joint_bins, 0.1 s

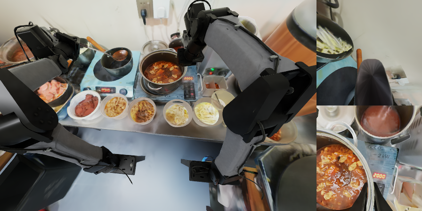R joints 17 120 118 -64 3 6, 477 -88 170, 39 8 -92, 19 -98 -1, 14. L joints 29 107 80 15 24 -52, 529 447 257, 98 7 -20, 21 -53 82, 10. Camera 58 -2 551, 43 7 -90, 8 -100 -4

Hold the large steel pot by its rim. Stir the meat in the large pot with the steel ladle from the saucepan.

128 127 127 128 130 128 0 126 126 137 114 127 132 0
